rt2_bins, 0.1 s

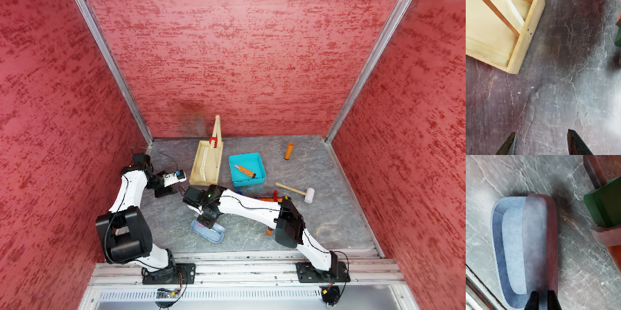R 188 152 92, 9 14 -99, 87 -49 1, 8. L 320 321 134, 29 -39 -87, -94 -30 -18, 41. Camera -116 51 888, 64 0 -77, -1 -100 0

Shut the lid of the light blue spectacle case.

0 125 130 127 128 128 128 233 128 128 128 128 128 128 140
